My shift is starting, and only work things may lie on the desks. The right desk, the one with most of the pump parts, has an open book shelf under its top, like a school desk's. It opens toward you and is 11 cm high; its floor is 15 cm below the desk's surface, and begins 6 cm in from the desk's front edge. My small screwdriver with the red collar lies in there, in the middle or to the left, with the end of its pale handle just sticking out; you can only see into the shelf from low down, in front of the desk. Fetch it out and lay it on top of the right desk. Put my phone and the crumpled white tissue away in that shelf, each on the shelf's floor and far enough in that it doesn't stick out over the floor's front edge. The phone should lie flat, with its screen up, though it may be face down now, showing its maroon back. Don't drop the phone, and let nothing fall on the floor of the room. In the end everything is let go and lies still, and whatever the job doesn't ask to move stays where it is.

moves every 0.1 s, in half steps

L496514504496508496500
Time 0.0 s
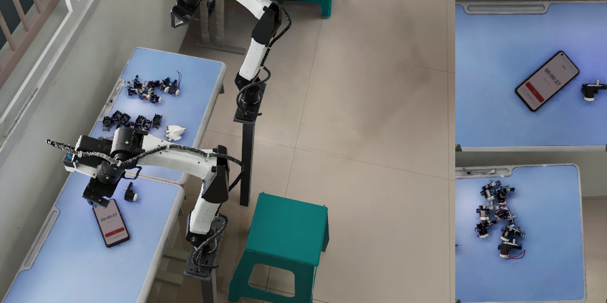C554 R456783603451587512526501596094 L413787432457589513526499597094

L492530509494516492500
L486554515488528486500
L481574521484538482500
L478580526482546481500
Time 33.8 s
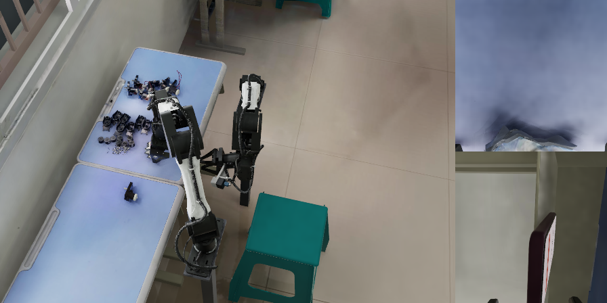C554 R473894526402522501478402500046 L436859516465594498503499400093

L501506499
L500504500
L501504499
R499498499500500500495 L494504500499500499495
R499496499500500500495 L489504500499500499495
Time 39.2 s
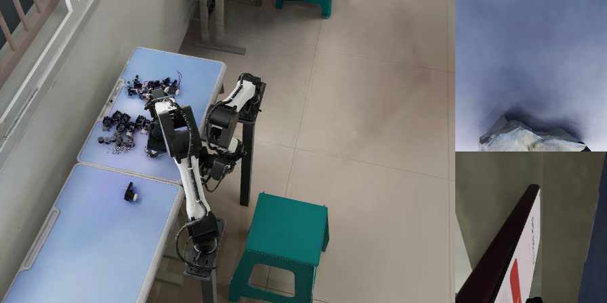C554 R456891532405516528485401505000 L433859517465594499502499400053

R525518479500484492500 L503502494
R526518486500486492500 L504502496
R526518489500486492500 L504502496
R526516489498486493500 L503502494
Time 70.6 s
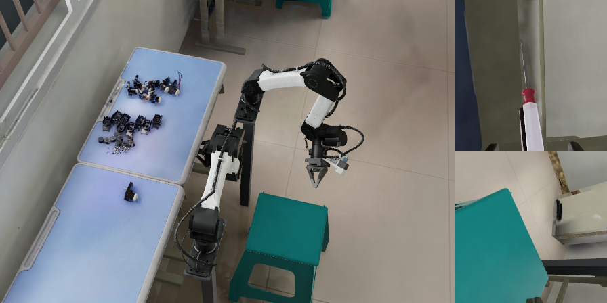C554 R579891498487544411453419466000 L466895546413513547511599493046

hold
hold
hold
hold
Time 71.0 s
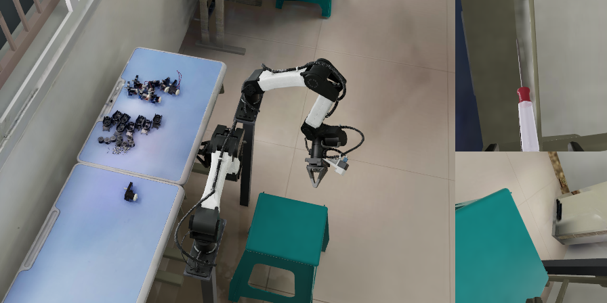C554 R579891498487544411453419466000 L465895545413513547510599491046

hold
L497496503500500500478
L495496506500500500478
L495496506500500500489
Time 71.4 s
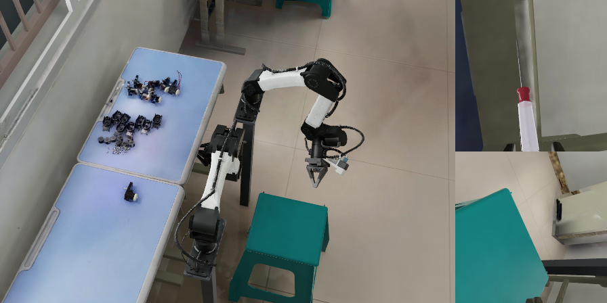C554 R579891498487544411453419466000 L465895545413513547510599491024

L496496504
L497496506
L500496506
L500496506
L499498504
L499498504
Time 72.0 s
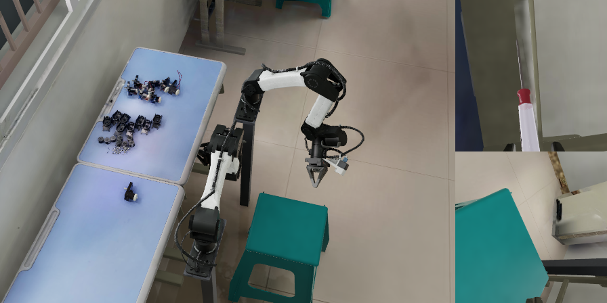C554 R579891498487544411453419466000 L465895546413513547510599490024

hold
hold
hold
hold
L500498500503500500483
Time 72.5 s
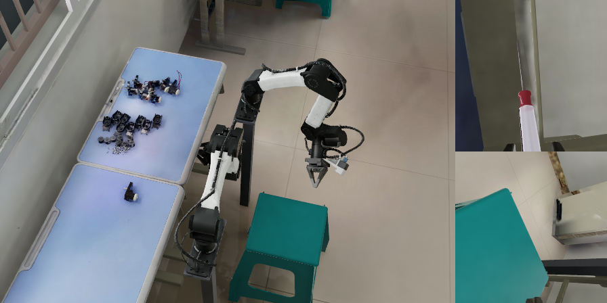C554 R579891498487544411453419466000 L465895546413513547510599490020

L500498500503500500483
L500498500503500500492
L500502497
L500502497
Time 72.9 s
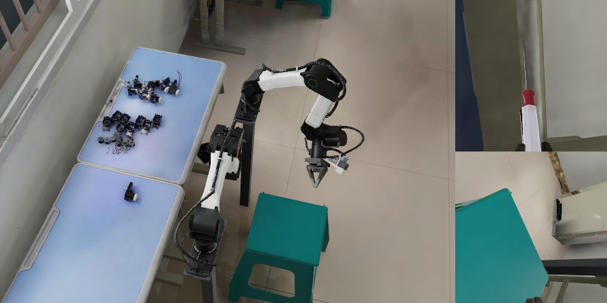C554 R579891498487544411453419466000 L465895546413513547510599492011

L500502497
L500504497500500500505
L500504497
L500504497
L500504497
L500504497
L500504497
L500504497
L500504497
L500502497
L500502497
hold
hold
hold
hold
hold
L500504497
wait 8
L518492492497506500500
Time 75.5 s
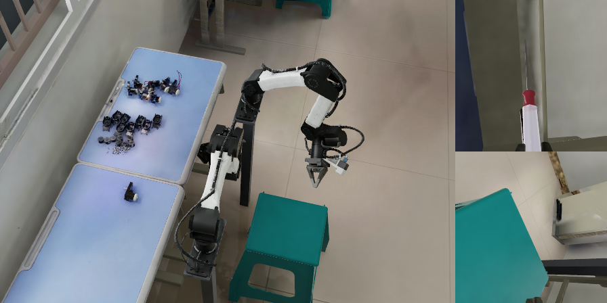C554 R579891498487544411453419466000 L465895546413513547510599493011

L536482487496510499500
L554470477496518496500
L576456477497524492500
L579450483501526490500
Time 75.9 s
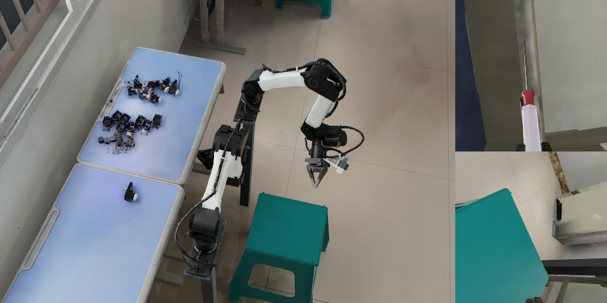C554 R579891498487544411453419466000 L470894538416515552510599487011

L580446484505528483500
L577440481510528477500
L577436476514528473500
L578434474519526468500
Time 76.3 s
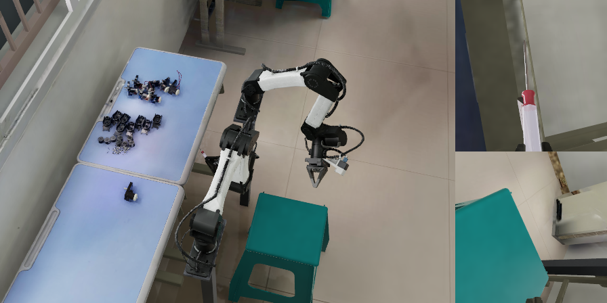C554 R579891498487544411453419466000 L480891529426524563514597480011

L575432471523524464500
L568434476524520462500
L566430476525518458500
L564426472526518454500
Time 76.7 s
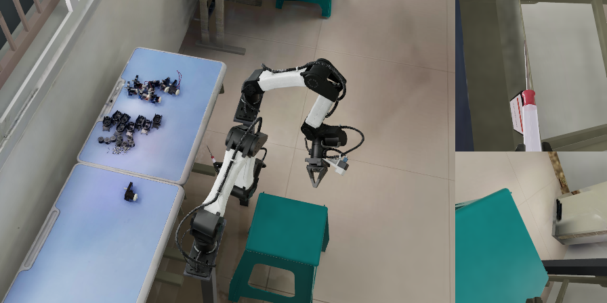C554 R579891498487544411453419466000 L488886520438532572525595479010

L557428479525514458500
L554416482528510452500
L552408482530508446500
L540390486534506442500
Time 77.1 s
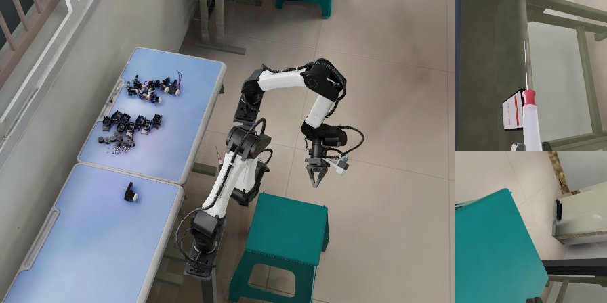C554 R579891498487544411453419466000 L494877512450537578541590483010

L534384493537504439500
L517384508536498438500
L506384517534496439500
L488392530532494439500
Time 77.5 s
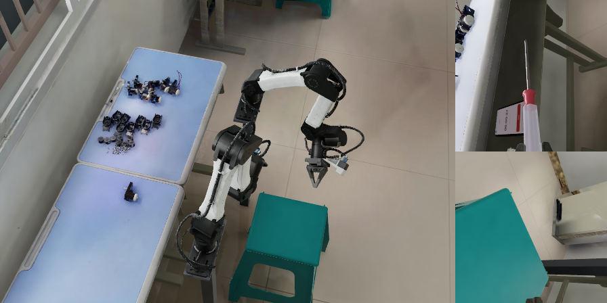C554 R579891498487544411453419466000 L495862511460538584563577495010

L470400535526494440500
L459418541520496443500
L459426544516500444500
L462442544512504449500
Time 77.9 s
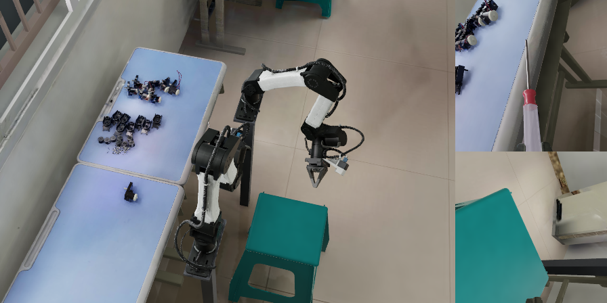C554 R579891498487544411453419466000 L487852516464540584579561505010

L465448544509506451500
L467450548511508453500
L467442554514508456500
L463438555517510455500
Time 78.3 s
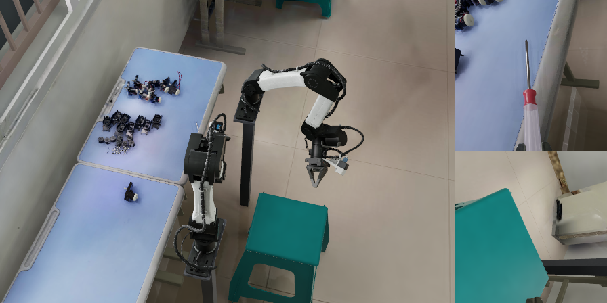C554 R579891498487544411453419466000 L475852519471550582591542506010

L460434555517510455500
L454434553517508455500
L451434550518508457500
L447440546517508458500
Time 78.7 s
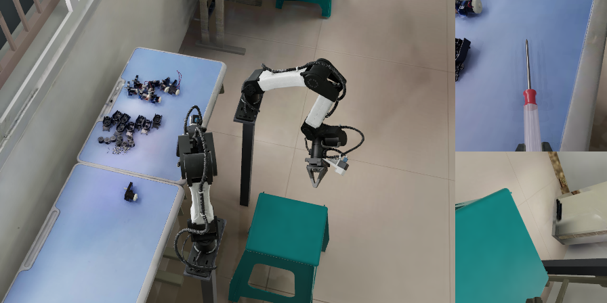C554 R579891498487544411453419466000 L464851523480555581597523509010

L441450541515506457500
L463454537514508467500
L476480532513508474500
L488496527512508481500
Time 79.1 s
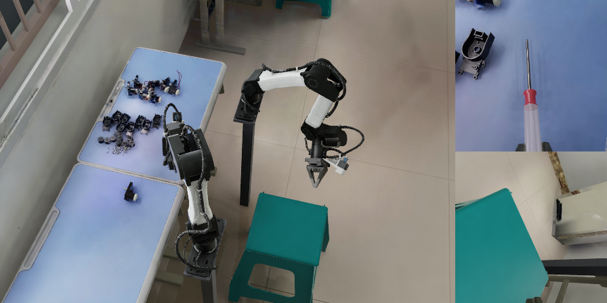C554 R579891498487544411453419466000 L455852524488559580599506510010

L490492529514506485500
L487478534520504494500
L490470537521504498500
L492474536521502501500
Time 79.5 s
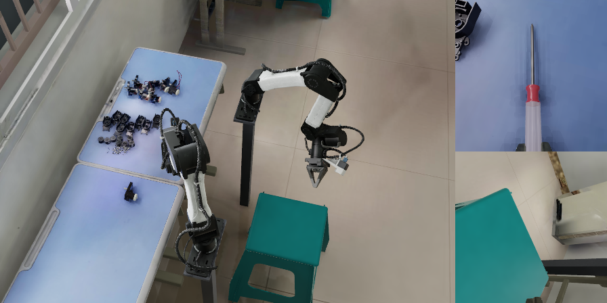C554 R579891498487544411453419466000 L455858524492560580600501509010

L491474533520502502500
L493474529518502501500
L492480523514500499500
L494486519511500500500
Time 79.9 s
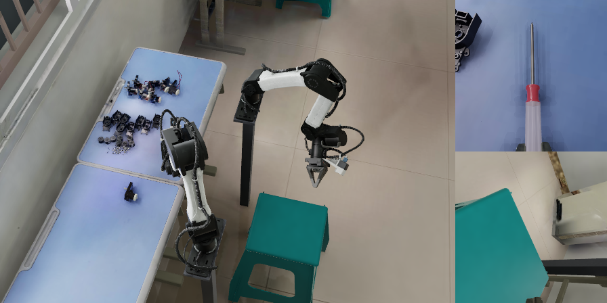C554 R579891498487544411453419466000 L454858526492556583600502508010

L495492514508500500500
L496498510507500498500
L498500509
L497500506
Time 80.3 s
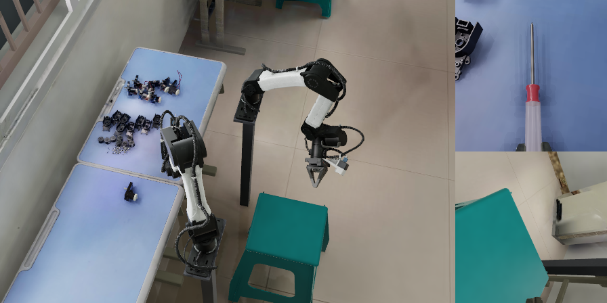C554 R579891498487544411453419466000 L454858528492553585600502508010

hold
hold
hold
L499500499497500497536
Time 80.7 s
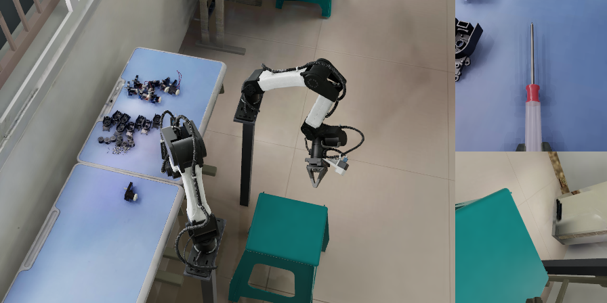C554 R579891498487544411453419466000 L454858528492552585600502508017

L499500499497500497536
L500500500497500497521
L507500501
L507500501
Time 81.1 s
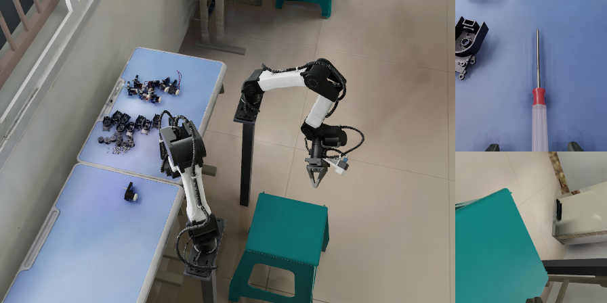C554 R579891498487544411453419466000 L453858528492553585600501509045

L506500500
hold
hold
L503480494
L502464491
